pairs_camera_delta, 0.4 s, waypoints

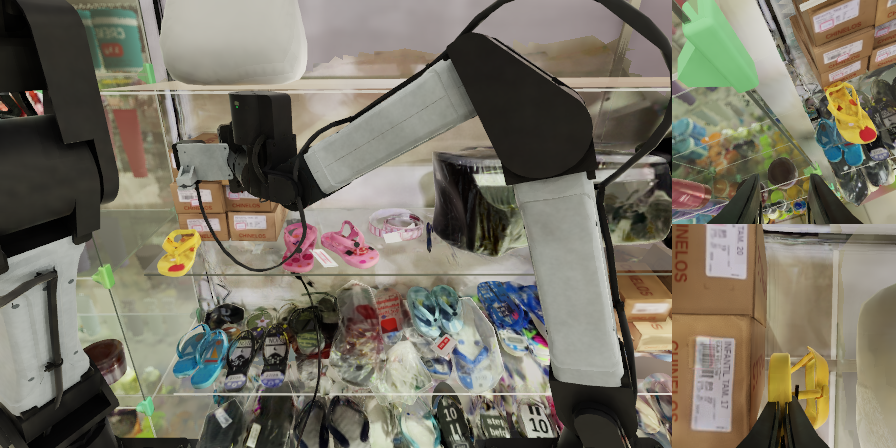R -168 -132 615, -41 -38 83, -4 -90 -43, 4. L -380 -133 433, 3 22 97, 93 35 -11, 25. Camera 336, -1 -91 -41

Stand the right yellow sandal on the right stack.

R: position x=-8 y=-4 z=+20 rotation rx=-0.1 ry=-1.0 rz=+0.3 grip=-4 | L: position x=+0 y=+0 z=+0 grip=-1
